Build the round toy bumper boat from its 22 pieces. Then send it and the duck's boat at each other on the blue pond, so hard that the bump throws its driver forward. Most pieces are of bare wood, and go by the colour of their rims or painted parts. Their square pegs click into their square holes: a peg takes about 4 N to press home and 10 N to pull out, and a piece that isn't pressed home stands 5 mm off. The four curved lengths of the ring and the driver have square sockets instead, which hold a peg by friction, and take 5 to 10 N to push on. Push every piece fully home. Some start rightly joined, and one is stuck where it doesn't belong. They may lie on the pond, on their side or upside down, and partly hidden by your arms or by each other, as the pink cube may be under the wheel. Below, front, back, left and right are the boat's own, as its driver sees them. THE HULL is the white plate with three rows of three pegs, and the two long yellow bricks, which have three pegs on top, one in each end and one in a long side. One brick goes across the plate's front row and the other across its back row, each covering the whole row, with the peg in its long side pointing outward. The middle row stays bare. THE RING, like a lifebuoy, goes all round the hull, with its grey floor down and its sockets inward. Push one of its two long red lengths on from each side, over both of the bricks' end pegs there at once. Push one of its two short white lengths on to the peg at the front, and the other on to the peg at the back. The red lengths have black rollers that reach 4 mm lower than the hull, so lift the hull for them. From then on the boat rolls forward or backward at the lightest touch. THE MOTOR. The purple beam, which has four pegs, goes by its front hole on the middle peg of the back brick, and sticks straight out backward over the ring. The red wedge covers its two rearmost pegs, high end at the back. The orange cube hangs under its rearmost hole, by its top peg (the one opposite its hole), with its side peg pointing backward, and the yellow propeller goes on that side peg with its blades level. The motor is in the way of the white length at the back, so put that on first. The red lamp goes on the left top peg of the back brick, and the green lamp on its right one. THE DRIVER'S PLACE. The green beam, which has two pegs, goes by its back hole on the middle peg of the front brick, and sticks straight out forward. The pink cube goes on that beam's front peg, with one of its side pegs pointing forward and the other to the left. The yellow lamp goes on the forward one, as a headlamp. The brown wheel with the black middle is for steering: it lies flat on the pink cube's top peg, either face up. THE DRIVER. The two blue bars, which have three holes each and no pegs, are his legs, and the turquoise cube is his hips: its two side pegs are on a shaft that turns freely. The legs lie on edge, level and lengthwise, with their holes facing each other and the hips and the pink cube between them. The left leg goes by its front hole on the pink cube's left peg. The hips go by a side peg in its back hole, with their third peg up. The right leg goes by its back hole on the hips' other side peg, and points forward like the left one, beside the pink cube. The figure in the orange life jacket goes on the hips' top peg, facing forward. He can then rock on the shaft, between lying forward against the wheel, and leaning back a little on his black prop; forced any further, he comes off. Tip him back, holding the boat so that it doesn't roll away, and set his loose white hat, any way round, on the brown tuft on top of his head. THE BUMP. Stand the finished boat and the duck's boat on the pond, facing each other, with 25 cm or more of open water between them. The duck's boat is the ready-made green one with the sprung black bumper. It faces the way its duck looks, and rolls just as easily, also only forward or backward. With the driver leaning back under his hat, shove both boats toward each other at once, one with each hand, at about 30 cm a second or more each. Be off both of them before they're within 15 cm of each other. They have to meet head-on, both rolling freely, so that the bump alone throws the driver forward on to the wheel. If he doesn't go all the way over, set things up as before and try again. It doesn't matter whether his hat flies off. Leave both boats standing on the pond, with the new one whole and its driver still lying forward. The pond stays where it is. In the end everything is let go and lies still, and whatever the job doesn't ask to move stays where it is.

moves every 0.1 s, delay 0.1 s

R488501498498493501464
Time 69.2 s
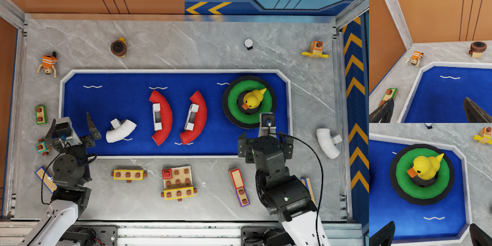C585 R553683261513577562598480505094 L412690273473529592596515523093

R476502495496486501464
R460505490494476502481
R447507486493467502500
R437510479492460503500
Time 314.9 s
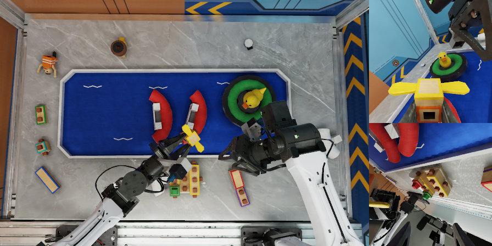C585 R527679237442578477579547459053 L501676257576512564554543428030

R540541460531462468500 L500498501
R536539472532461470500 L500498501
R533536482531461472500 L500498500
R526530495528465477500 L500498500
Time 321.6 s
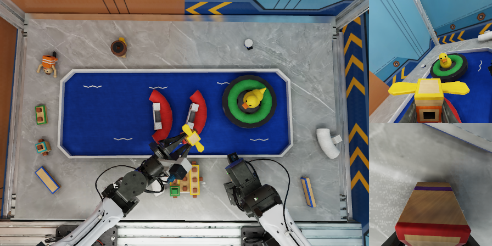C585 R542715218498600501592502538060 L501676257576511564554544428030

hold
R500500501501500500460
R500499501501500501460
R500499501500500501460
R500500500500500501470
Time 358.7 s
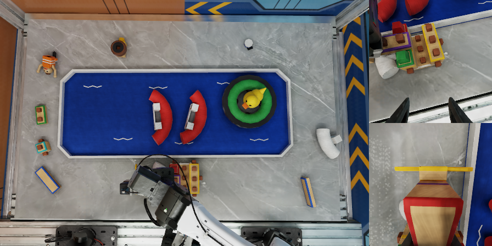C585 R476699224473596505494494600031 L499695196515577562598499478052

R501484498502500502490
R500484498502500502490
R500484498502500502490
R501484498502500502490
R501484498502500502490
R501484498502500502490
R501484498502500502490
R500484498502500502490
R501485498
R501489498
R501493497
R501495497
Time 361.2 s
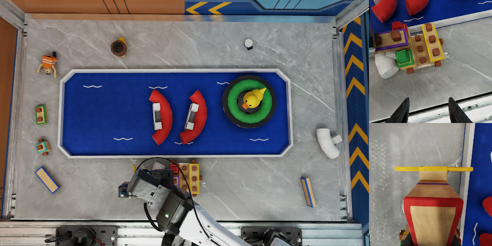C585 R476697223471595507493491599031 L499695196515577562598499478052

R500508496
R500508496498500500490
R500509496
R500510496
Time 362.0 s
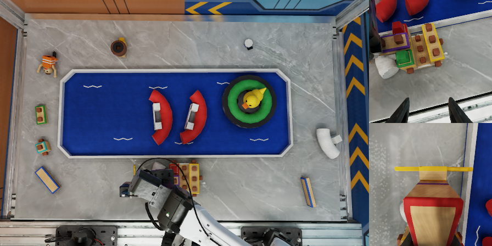C585 R476699223470595507493490599031 L499695196515577562598499478052

R500511498
R498509500498500499490
R497508502499500500490
R496507505
R495507508500500501490
R495507508
R493506508501500501490
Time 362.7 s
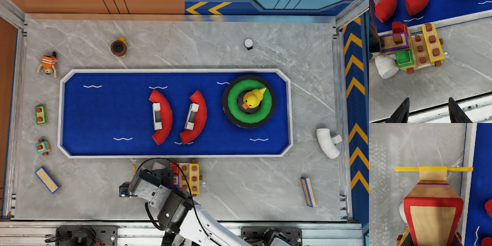C585 R475699223469595508493490599031 L499695196515577562598499478052

R492506510
R491506511502500502490
R490506512
R492506508
R493506505500500501490
R494507504
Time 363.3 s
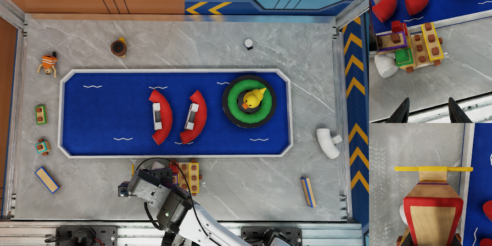C585 R474699224469595508493489599031 L499695196515577562598499478052

R494507504
R494507505
R494507505
R494507504
R494507504
R494507505
R494507505
R494507504
R494507504
R494507504
R494507505
R494507504
R495506504
R495506504
R495506504
R495506504
R495506504
R495506504
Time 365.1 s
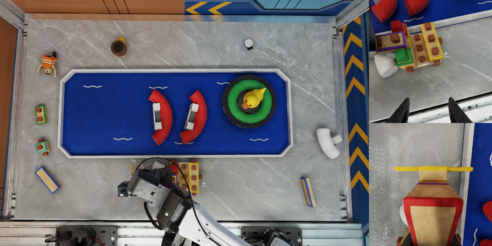C585 R474699224469595508493489599031 L499695196515577562598499478052

R496506504
R496506503
R496505504
R496505504
R499506503497501498490
R502506503495502496490
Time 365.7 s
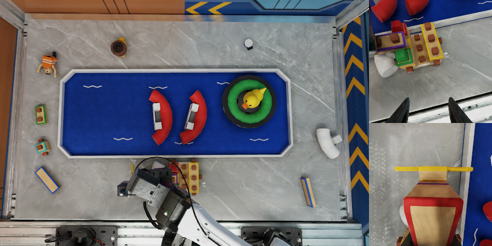C585 R474699224469595508493490599031 L499695196515577562598499478052

R502508503493502494490
R504509501492502493490
R506510500492502491490
R507511499492502491490
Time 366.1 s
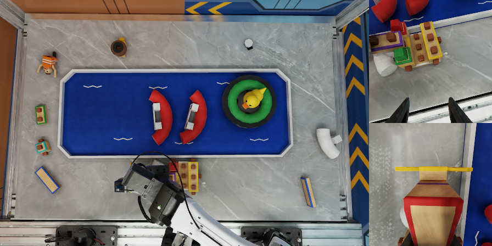C585 R472700225474596503494496600031 L499695196515577562598499478052

R511510500494501492490
R515508500497500493490
R518507501499500494490
R519508502500500493490
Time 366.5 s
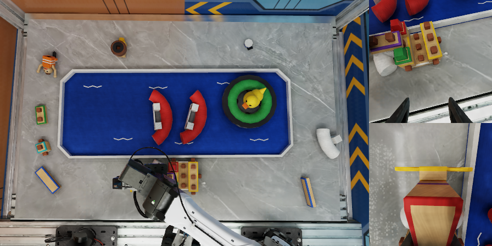C585 R472700225476597500495499600031 L499695196515577562598499478052

R521508504500500493490
R522508504500500493490
R523509505501500493490
R523509506501500493490
R524509507502500493490
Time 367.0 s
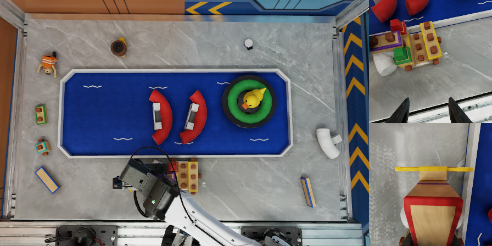C585 R472700225475597499495499600031 L499695196515577562598499478052

R523510505501500493490
R522511503500500492490
R522511503500500492490
R522511503500500492490
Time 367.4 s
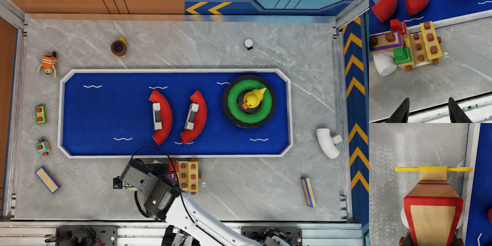C585 R472700225475597499494499600031 L499695196515577562598499478052

R522511503500500492490
R522511503500500492490
R522511503500500492490
R522511503500500492490
R522511503500500492490
R522511503500500492490
R517503502500500494490
R511495502500500496490
R508489501501501498490
R504484500502501501490
R505483498504501503490
R507483496505501504490
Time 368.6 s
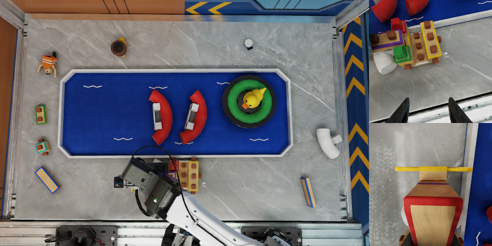C585 R473700226475597500494499600031 L499695196515577562598499478052

R508483496505501505490
R508483496505500505490
R506484495505500505490
R504485495503500504490
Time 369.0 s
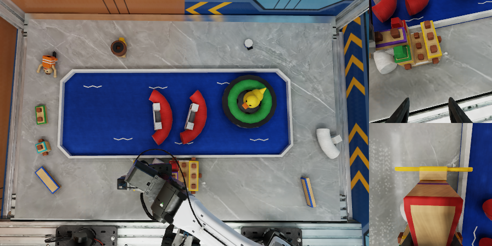C585 R475699226472596505495493600031 L499695196515577562598499478052

R503486495502500503490
R502487495
R502488494
R503488493
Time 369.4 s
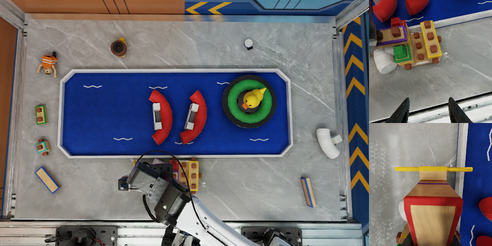C585 R475699227471596507495492600031 L499695196515577562598499478052

R503488493
R503488493
R503488493
R502489494
R502493495
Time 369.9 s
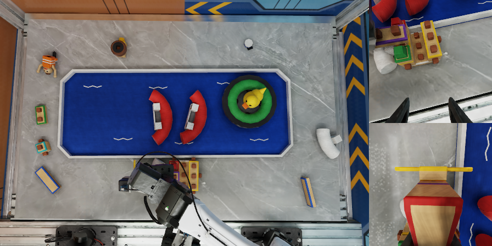C585 R475696227469595508495490599031 L499695196515577562598499478052

R503499496
R503502496
R503503496
R502502496
R502502496
R502502496
R502502497
R503502497
R502502497
R502502497
R502502497
R502502497
R502502497
R502502497
R502502497
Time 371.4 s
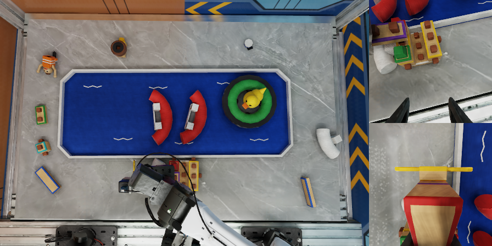C585 R476695227469595508495490599031 L499695196515577562598499478052

R501501498
R500501498
hold
hold
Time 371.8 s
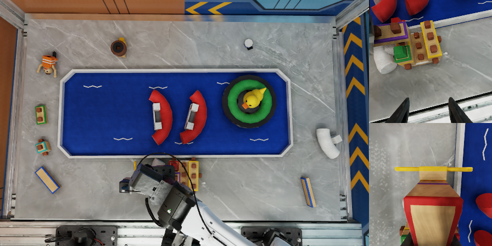C585 R476696226470595507496491599031 L499695196515577562598499478052

hold
R499503499499501500490
R499506500498502500490
R498509500498502500490
R498512501497502501490
R497512501497502501490
R496513501498502501490
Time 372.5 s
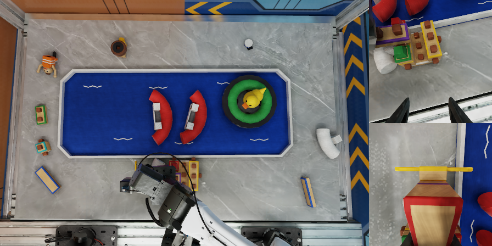C585 R477696226470595507497492600031 L499695196515577562598499478052

R495512501
R496513501
R496513501
R496514501498500500490
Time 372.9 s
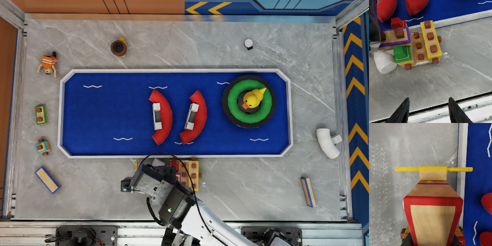C585 R477698225470595507498492600031 L499695196515577562598499478052

R497516500
R498517499498500499490
R496516501
R494514503499500500490
R493512506500500501490
R491511507
R490510509502499501490
R488510512503499502490
R488510512502499502490
R486509513503500503490
R485509515503500503490
R484508516504500503490
R483508517504499504490
R483508514503499504490
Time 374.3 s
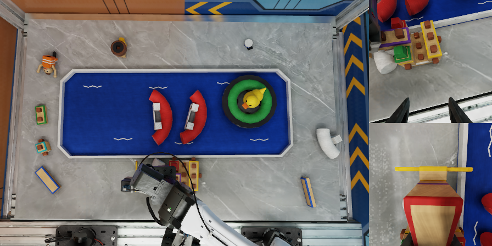C585 R477698226470595506498493600031 L499695196515577562598499478052

R484508511503499504490
R484508511503499504490
R484508511503499504490
R484508511503499504490
R484508511503499504490
R485508511503499504490
R484508511503499504490
R484508511503499504490
R484508511503499504490
R487503508503499504490
R490497506502499503490
R493494504
R496490502501499501490
R497490501
R498491501
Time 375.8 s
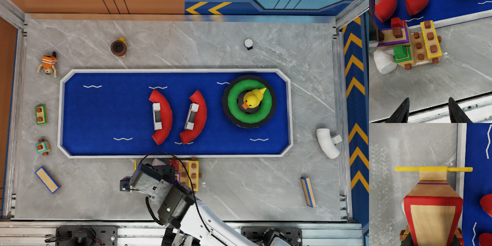C585 R476697226469595507498492600031 L499695196515577562598499478052

R500495500
R502497499
R501497499
R501497500
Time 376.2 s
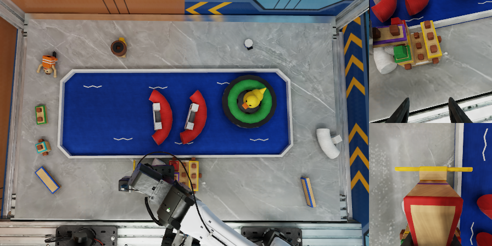C585 R476696226469595507498492600031 L499695196515577562598499478052

R501497500
R501497500
R501497500
R501497500
R501497500
R500497500
R499497500
R499498500
hold
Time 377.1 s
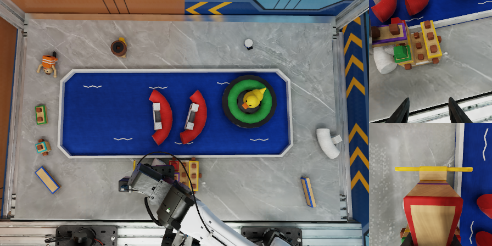C585 R476696226470595507497492600031 L499695196515577562598499478052

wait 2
R500502500
R499505499
R499508499
R499511499
R499514499500499500490
R500517498
R500515498
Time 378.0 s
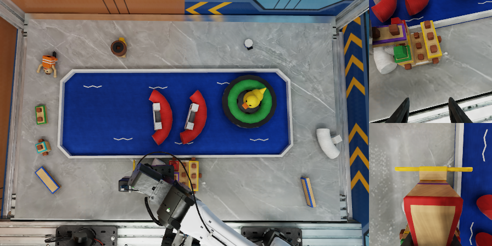C585 R475697226469595507497491600031 L499695196515577562598499478052

R500514498
R500514498
R502517497498500499490
R503519496497500498490
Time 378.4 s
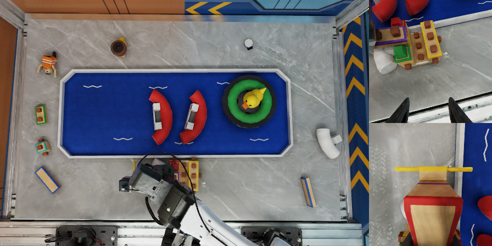C585 R475698226469595508497491600031 L499695196515577562598499478052

R503519496497500497490
R501515499498500498490
R499511501499500499490
R498507503500500500490
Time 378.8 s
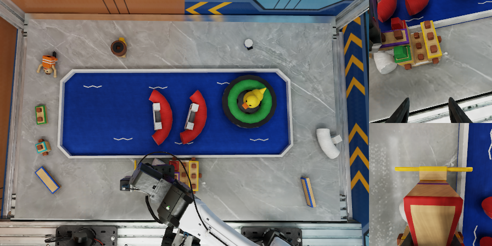C585 R476700226470595507497492600031 L499695196515577562598499478052

R496506505501500501490
R496506504
R495505506
R494505509502501502490
R494504510502501502490
R493503512503501502490
R492502514504501503490
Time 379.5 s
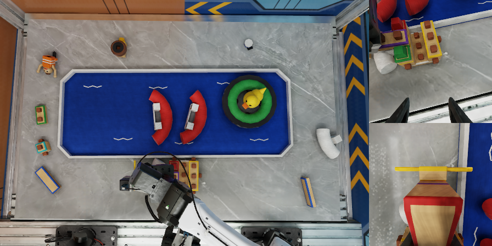C585 R475700226470595506496492600031 L499695196515577562598499478052

R491501514504501503490
R490500515504501504490
R491500512504501503490
R492500509503501503490
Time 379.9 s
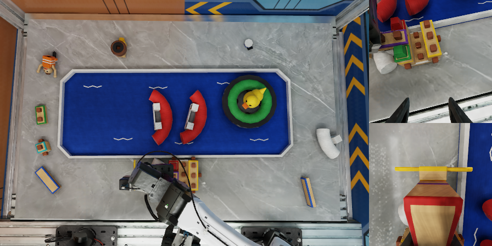C585 R475700227470595506496492600031 L499695196515577562598499478052

R492500509503501503490
R492500509503501503490
R492500509503501503490
R492500509503501503490
R492500509503501503490
R493500508503501503490
R493500507503501503490
R494500506502501503490
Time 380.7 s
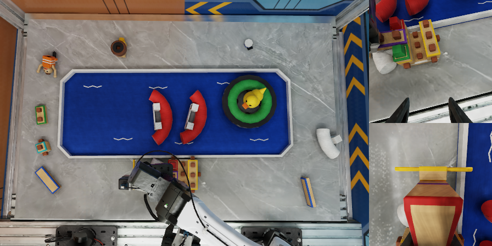C585 R474700227469595507496492600031 L499695196515577562598499478052

R494500506502501503490
R494500506502501503490
R494500506502501503490
R494500506502501503490
R494500506502501503490
R494500506502501503490
R495500506502501503490
R496503505501500501490
R497505503499500500490
R499507502498500498490
R500510501497500497490
R502512501497500496490
R504513499496500495490
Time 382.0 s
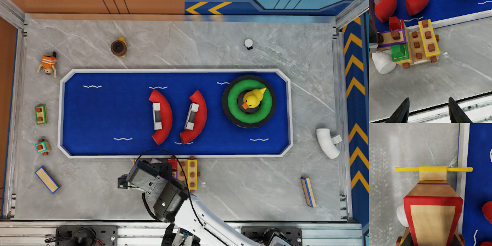C585 R474701227471596505496493600031 L499695196515577562598499478052

R505515498495500494490
R506514498496500495490
R506516498496500495490
R506518498495500495490
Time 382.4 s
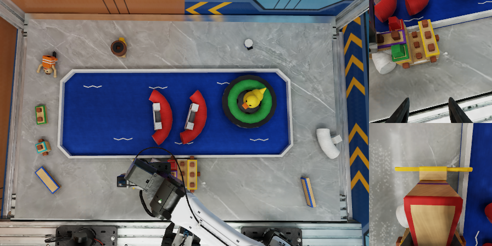C585 R474702227473596504496495600031 L499695196515577562598499478052

R507521497494500493490
R507523497493500493490
R507525497493500492490
R507524497494500493490
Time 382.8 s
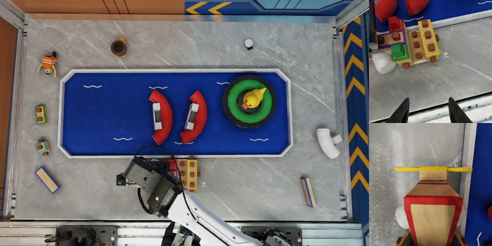C585 R474703227476597501496498600031 L499695196515577562598499478052

R509524495495500493490
R511526495495500493490
R512529494495500493490
R512530494494500493490
R513532493494500492490
R514535492494500491490
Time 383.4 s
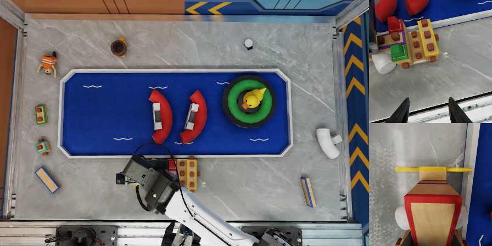C585 R474704227477597499496500600031 L499695196515577562598499478052

R515538491493500490490
R500500500500500500490
hold
hold
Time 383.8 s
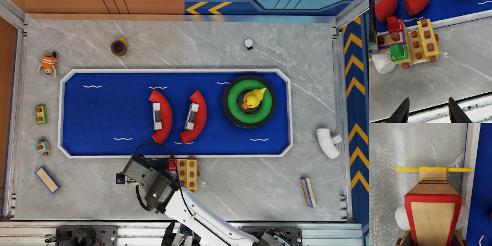C585 R473704227477597499496501600031 L499695196515577562598499478052

hold
R500502496500496500490 L509498497502502500500
R500502491500493500490 L518497495505504500500
R500502484500486499490 L528495494508506500500
R501502477500480499490 L533495493510507501500
R504503470500476498490 L530495495510506501500
R506503463499472498490 L525495497510505500500
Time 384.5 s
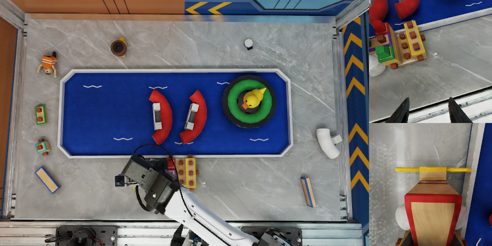C585 R473703227476597498489499599031 L507694193518573565596500473052

R508503457499467498490 L514496501507502501500
R511503455499465497490 L505498503505501501500
R515503455499464497490 L502499503503500501500
R518504457498465496490 L500500503503500501500
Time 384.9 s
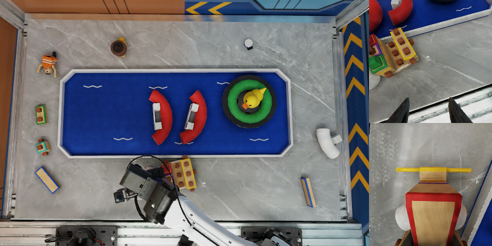C585 R472703219476597494465497594031 L509693193520571567596500471052

R519504465498471495490 L500500503503500501500
R522504468497473494490 L501500503503500501500
R525505471497474494490 L500500503503500501500
R526504472498474494490 L500500503503500501500
